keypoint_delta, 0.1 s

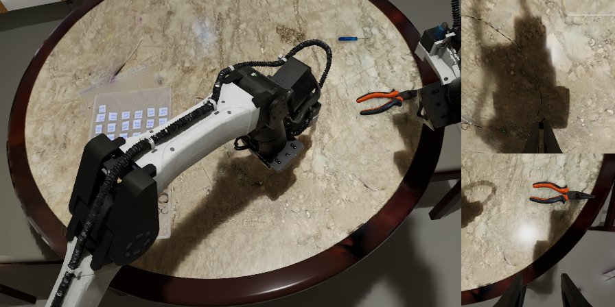R 290 560 397, -12 91 39, 96 0 29, 40. L 31 671 377, 14 98 11, 66 -1 -75, 5. Camera 727, -8 86 51, 100 9 0

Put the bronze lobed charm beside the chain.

R500500500495499498504499501 L507519496490502501497502494
